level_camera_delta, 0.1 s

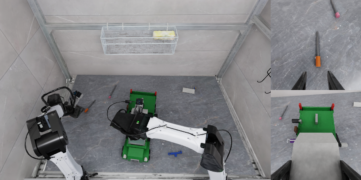R 14 700 390, 10 68 72, 99 -1 -13, 83. L -343 828 529, 30 74 60, 88 1 -47, 39. Camera 899, 0 78 63, 100 0 0

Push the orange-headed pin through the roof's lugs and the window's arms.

R500497500500500500459 L506529507501499499501
